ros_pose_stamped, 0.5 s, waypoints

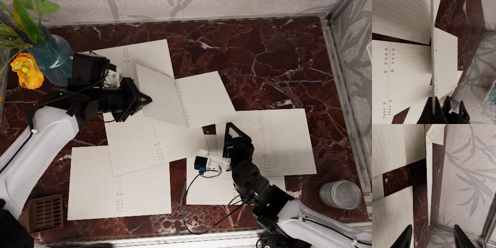R 310 -133 97, 92 14 -36, 35 6 93, 55. L 407 87 131, 25 -67 -70, 37 -60 71, 2. Camera 154 8 758, 27 -3 -96, -6 -100 2
right_pose: {position: {x: 0.3102, y: -0.1326, z: 0.0972}, orientation: {x: 0.537, y: 0.625, z: 0.428, w: 0.371}}
right_gripper: {position: 0.0547}
left_pose: {position: {x: 0.4072, y: 0.0868, z: 0.1309}, orientation: {x: 0.894, y: 0.227, z: 0.045, w: 0.384}}
left_gripper: {position: 0.0018}

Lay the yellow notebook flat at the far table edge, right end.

right_pose: {position: {x: 0.3077, y: -0.1376, z: 0.0930}, orientation: {x: 0.536, y: 0.627, z: 0.422, w: 0.376}}
right_gripper: {position: 0.0534}
left_pose: {position: {x: 0.4048, y: 0.0820, z: 0.1272}, orientation: {x: 0.893, y: 0.222, z: 0.029, w: 0.391}}
left_gripper: {position: 0.0000}
